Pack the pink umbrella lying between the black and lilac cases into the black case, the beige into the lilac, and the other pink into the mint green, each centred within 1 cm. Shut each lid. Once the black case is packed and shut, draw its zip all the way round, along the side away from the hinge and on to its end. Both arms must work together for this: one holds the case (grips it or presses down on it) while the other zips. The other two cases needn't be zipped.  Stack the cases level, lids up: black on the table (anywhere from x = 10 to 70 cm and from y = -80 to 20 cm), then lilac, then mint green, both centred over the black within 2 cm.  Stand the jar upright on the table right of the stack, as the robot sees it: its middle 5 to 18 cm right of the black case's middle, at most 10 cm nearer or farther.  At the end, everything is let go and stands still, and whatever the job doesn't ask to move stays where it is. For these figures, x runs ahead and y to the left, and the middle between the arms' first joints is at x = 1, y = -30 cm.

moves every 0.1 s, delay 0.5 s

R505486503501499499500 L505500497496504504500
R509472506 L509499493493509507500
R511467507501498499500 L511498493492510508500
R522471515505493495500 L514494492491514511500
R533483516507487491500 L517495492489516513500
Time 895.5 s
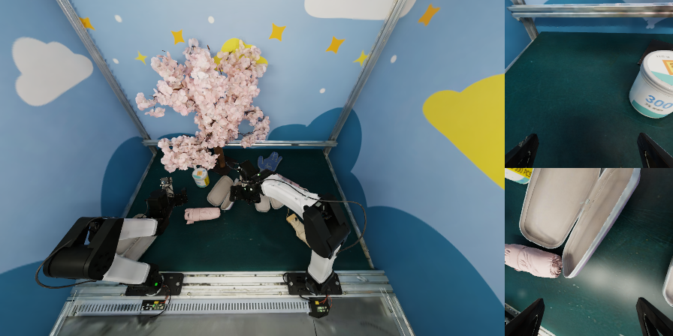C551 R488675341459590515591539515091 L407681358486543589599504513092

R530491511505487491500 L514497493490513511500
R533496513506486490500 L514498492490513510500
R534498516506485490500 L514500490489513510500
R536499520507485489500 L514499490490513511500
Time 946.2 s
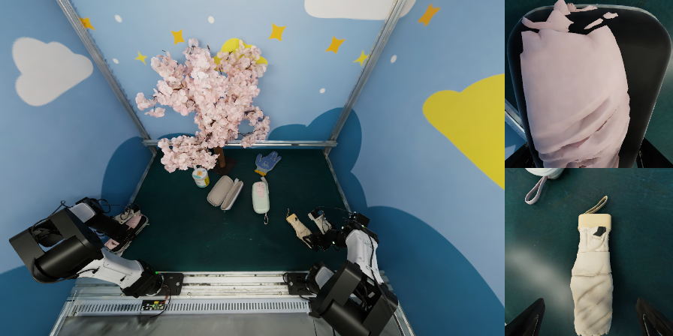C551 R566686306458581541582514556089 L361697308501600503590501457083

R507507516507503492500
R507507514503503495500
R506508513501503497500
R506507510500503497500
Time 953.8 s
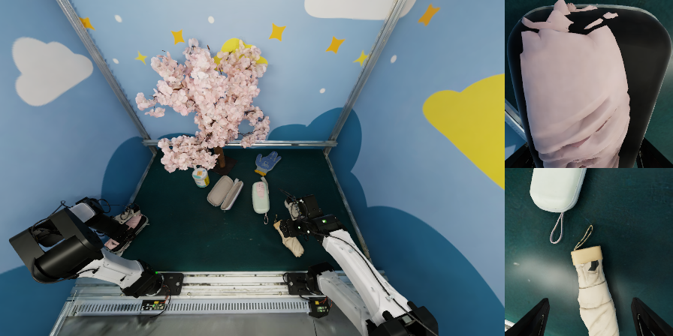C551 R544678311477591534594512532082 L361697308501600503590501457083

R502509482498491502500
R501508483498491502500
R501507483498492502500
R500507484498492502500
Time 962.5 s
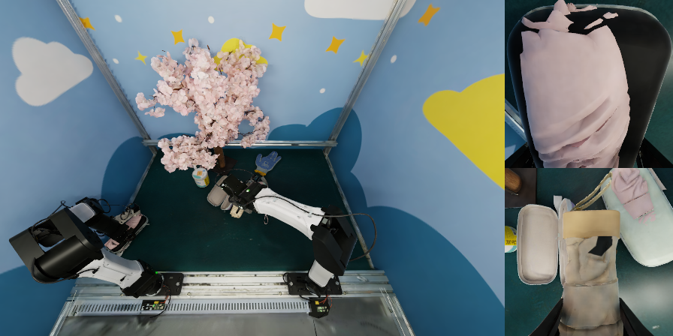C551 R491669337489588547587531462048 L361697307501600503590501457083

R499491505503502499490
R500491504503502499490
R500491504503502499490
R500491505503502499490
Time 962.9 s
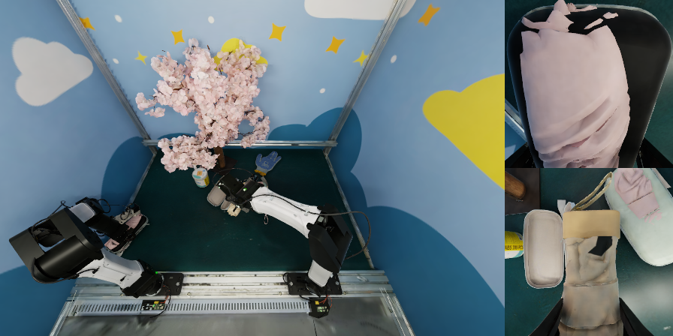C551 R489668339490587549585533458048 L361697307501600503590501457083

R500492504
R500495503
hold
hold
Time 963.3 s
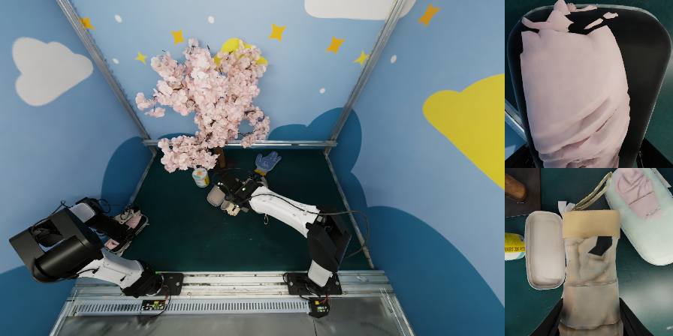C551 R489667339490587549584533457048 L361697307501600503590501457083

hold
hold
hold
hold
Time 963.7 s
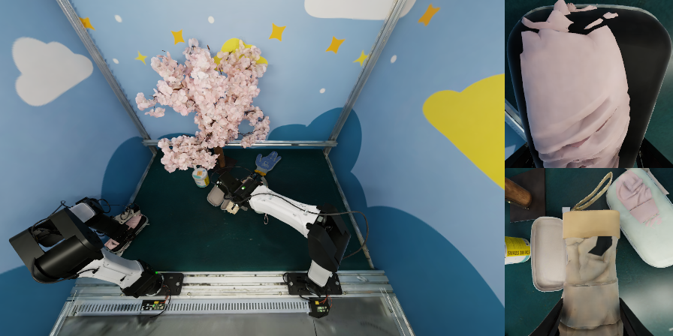C551 R489665340492585551584534457048 L361697307501600503590501457083

R489503510
R478506520501500501490
R470509529
R478509522
R479506524502500502490
R476503525502500503490
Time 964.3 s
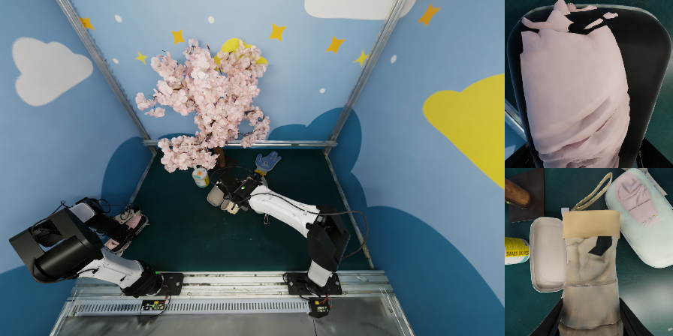C551 R489665340492585551584534457048 L361697307501600503590501457083

R470502531503500504490
R478504525
R481509524
R480511526501500501490
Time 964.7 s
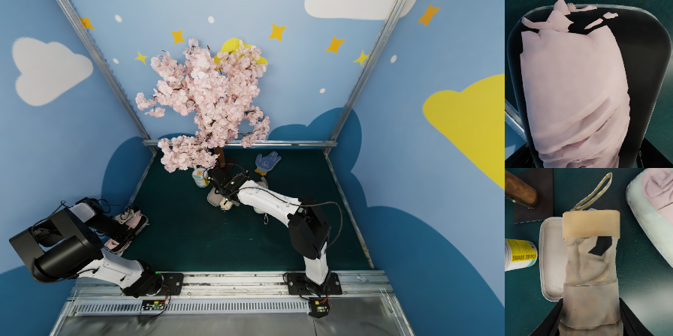C551 R480669347492585551584534457048 L361697307501600503590501457083

R475512531
R481524525
R487534520500499500490
R495531513
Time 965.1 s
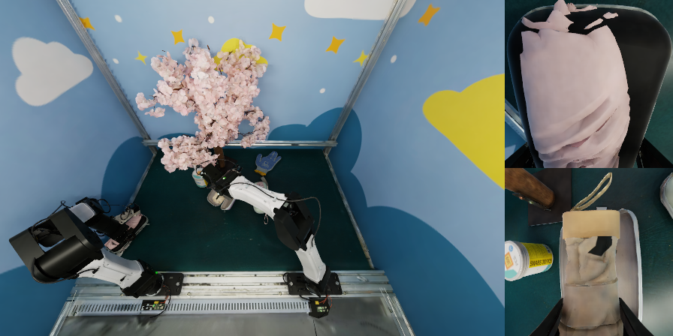C551 R471670355490584553582537457048 L361697307501600503590501457083

R496529511499499499490
R497526509499499499490
R497524507499499499490
R498522507499499499490
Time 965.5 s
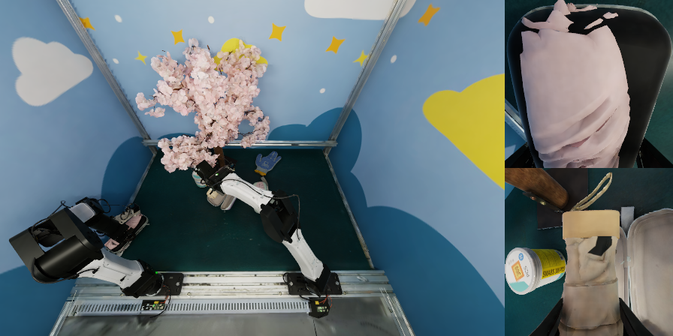C551 R462676363489583555581539457048 L361697307501600503590501457083

R498518507499499499490
R498515507
R497512507500499500490
R497512508
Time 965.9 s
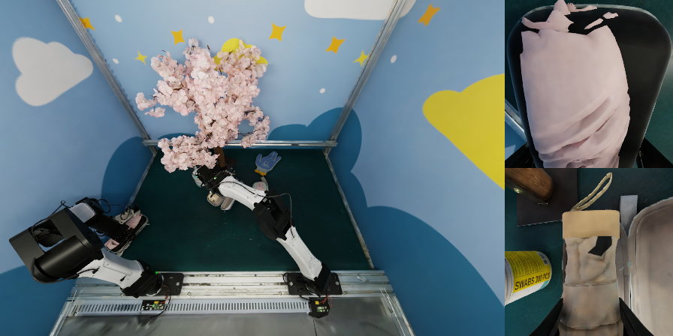C551 R462686364492585553583535456048 L361697307501600503590501457083

R495512508
R496512508
R496511508
R496511508
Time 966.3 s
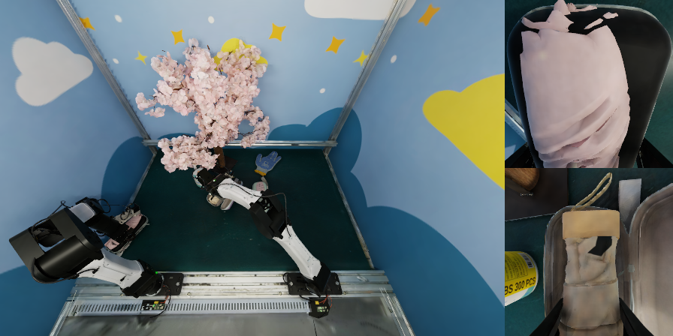C551 R461692365493586551583533456048 L361697307501600503590501457083

R496513507
R497515507
R499514505
R501513502
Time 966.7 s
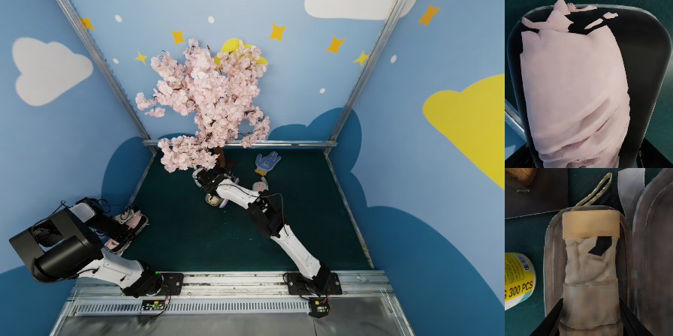C551 R459695366493586551583533456048 L361697307501600503590501457083

R504513500498498499514
R504512500498498499512
R505513500497498498508
R508515498496499497500
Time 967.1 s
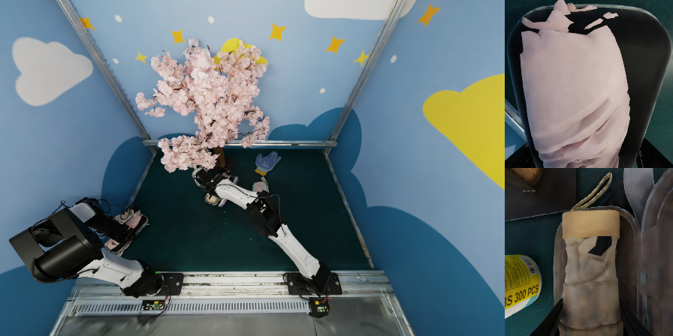C551 R457696368492585553583535456048 L361697307501600503590501457083

R508515498496499497500
R508515498496499497500
R508514498496500497500
R508514497496500498500
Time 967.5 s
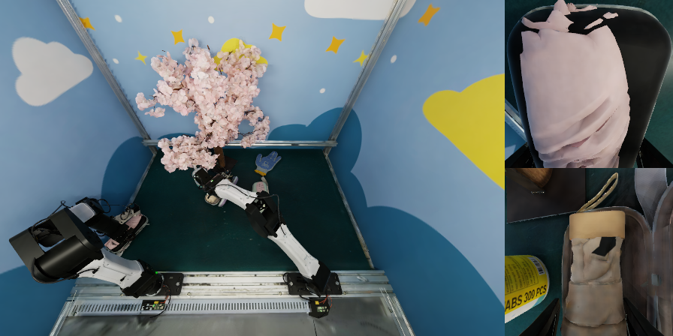C551 R456695369490583554582537457060 L361697307501600503590501457083

R508508494496500498500
R509501490497500499500
R510495486496500499500
R509489483496500499500
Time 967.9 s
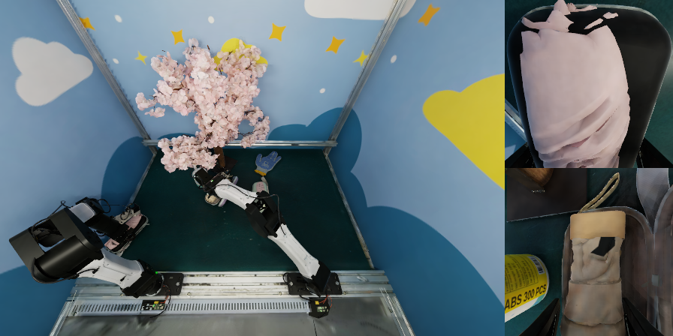C551 R456695369490584554583537458059 L361697307501600503590500457083

R509477477497500500500
R508465472498500502500
R506454468499500504500
R502444470500500507500
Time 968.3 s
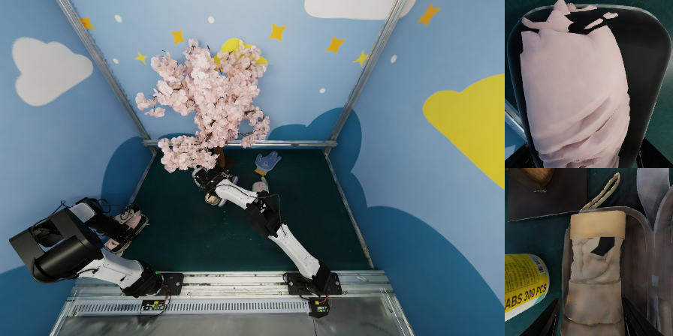C551 R456695369489583555583538459059 L361697307501600503590500457083

R496451477501500507500
R493461485502500507500
R493474491501500506500
R495482492500500504500
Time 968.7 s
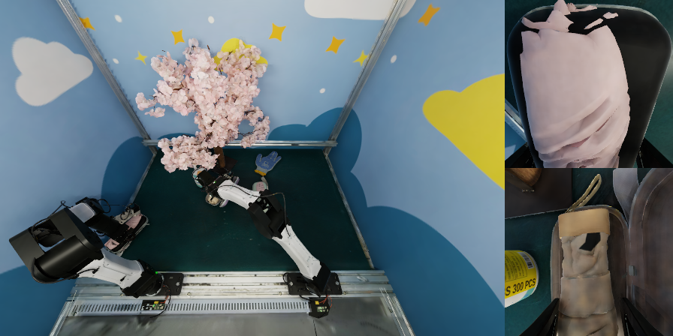C551 R460693365491585552584535457059 L361697307501600503590500457083

R494482493501500504500
R494481494501500505500
R494481494501500504500
R495483496501500504500
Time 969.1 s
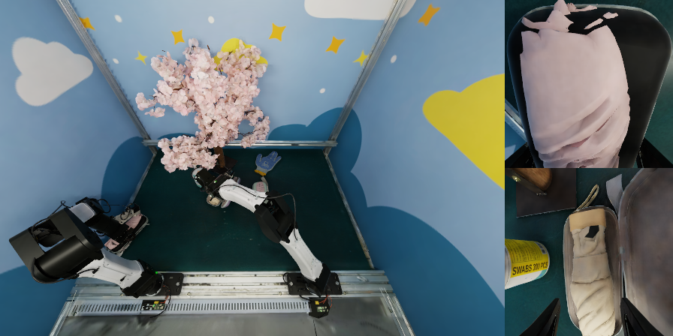C551 R461685360489584552583537458059 L361697307501600503590500457083

R497489498
R498496500
hold
hold
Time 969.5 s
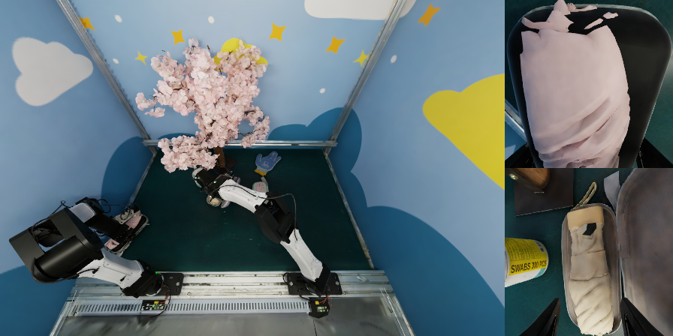C551 R461684359489585552582537457059 L361697307501600503590500457083

hold
hold
hold
hold
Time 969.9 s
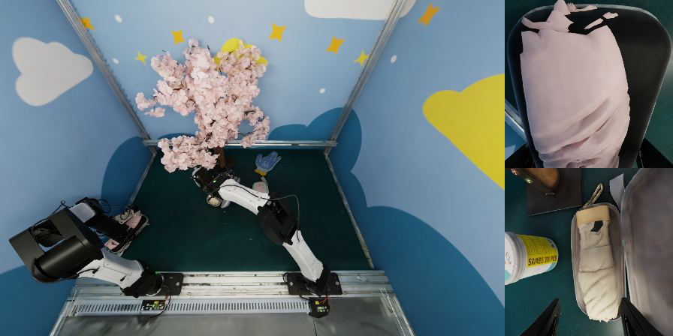C551 R460680358486584553581540457059 L361697307501600503590500457083

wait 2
R500502501
R500503501
R500503500
R501503500
R501503500
R501503500
R501503500
R514497498501498501492
R527491496502495503492
R537482492503493505484
R525470501505494508484
R521466506509493511484
R523475503510491511484
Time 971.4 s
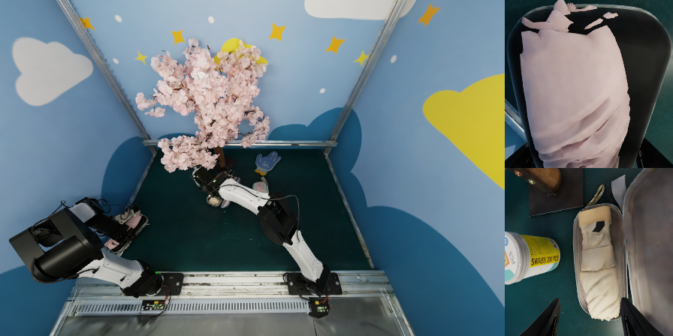C551 R460680358486584553581541458057 L361697307501600503590500457083

R534488496509489509484
R523487500508491508484
R519489504510491509487
R517495504512489510490
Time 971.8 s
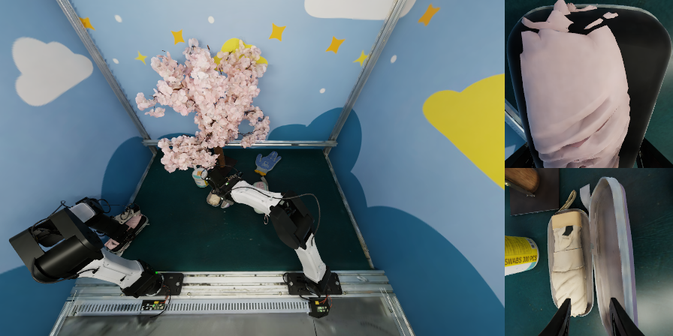C551 R472679354484584551583540460036 L361697307501600503590500457083

R515499501510491508493
R503505506508494507500
R487509511508495507500
R478509512506497505500
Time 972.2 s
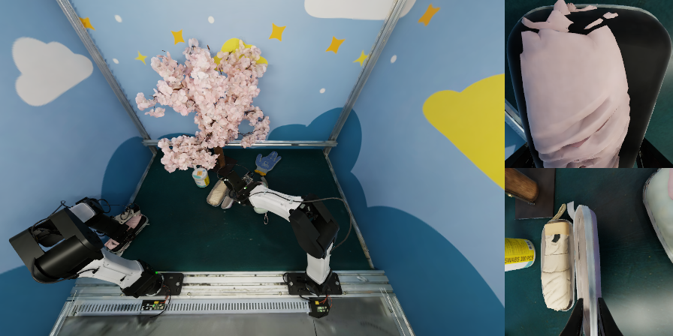C551 R483678353476581553583546467011 L361697307501600503590500457083

R476513511503498501500
R472507511501499499500
R470494514502500499500
R472490515502501499500
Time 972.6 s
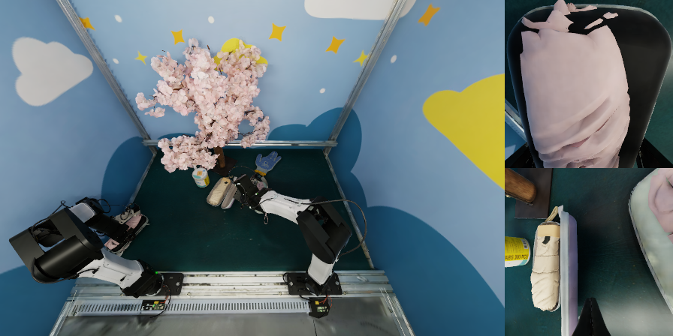C551 R489682352469578555582551474000 L361697307501600503590500457083

R476494513500502497500
R479501510498502495500
R480505508497503493500
R481507507496503492500
